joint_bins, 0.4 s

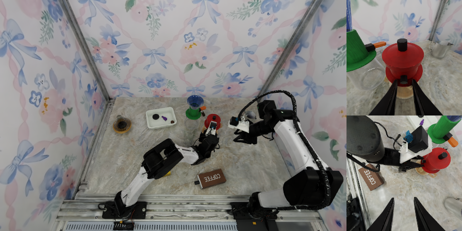R joints -2 84 81 -75 -29 -72, 287 -234 209, 19 48 -86, 95 -30 4, 40. L joints -58 131 79 37 -37 -9, 397 -144 100, 91 -34 -23, -35 -94 0, 29. Camera -120 83 879, 63 0 -78, 0 -100 1

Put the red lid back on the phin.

128 128 128 128 128 128 111 125 110 116 111 125 127 82
